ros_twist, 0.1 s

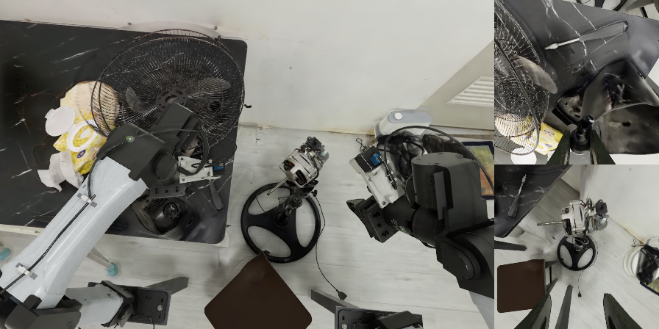R 263 -184 264, 39 32 -86, 64 -77 1, 50. L 291 203 180, 13 11 -99, -97 -18 -14, 20. Camera 134 23 820, 30 3 -95, 9 -100 0

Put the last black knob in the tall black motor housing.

right_twist: {linear: {x: 0.000, y: 0.000, z: 0.000}, angular: {x: 0.00, y: 0.00, z: 0.00}}
right_gripper: {position: 0.050}
left_twist: {linear: {x: -0.049, y: 0.018, z: 0.017}, angular: {x: -0.26, y: -0.15, z: 0.62}}
left_gripper: {position: 0.015}
